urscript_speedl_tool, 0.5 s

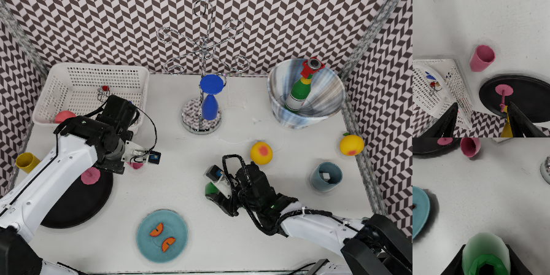R 49 799 273, -65 64 40, 52 0 86, 46. L -217 709 344, -11 94 32, -17 29 -94, 67. Camera 851, 3 87 49, 100 -3 0

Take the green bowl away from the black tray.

speedl(in_tool([-0.001, -0.001, 0.000, 0.00, 0.00, 0.00]), a=5) # right
rq_move(253) # right
speedl(in_tool([0.059, -0.026, 0.044, -0.11, -0.24, 0.67]), a=5) # left
rq_move(71) # left
